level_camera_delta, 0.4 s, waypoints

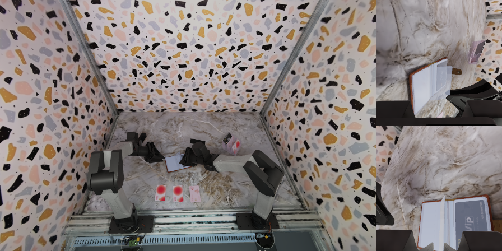R -15 831 429, -64 60 48, 76 60 25, 16. L -129 797 433, 80 55 25, 52 -83 19, 22. Camera 883, 2 75 66, 100 -3 0

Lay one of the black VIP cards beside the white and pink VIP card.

R461485490503502490501 L500500500500500500500
